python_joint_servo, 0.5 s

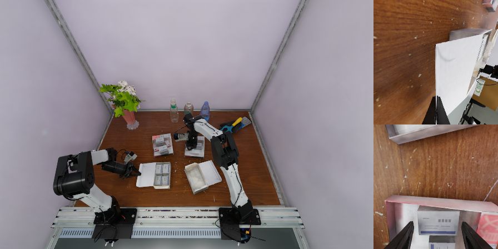R joints 29 134 111 -62 -10 -61, 407 -64 41, 0 18 -98, 100 -2 0, 64. L joints 14 96 41 -52 48 21, 206 231 48, -1 -77 -64, 1 -64 76, 1. Camera -120 -47 889, 64 0 -77, 0 -100 0
right.servo_j([0.511, 2.338, 1.938, -1.083, -0.170, -1.063])
right.gripper.move(0.064)
left.servo_j([0.243, 1.670, 0.707, -0.901, 0.835, 0.366])
left.gripper.move(0.001)

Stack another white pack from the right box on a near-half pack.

right.servo_j([0.510, 2.370, 1.948, -1.076, -0.176, -1.064])
left.gripper.move(0.000)
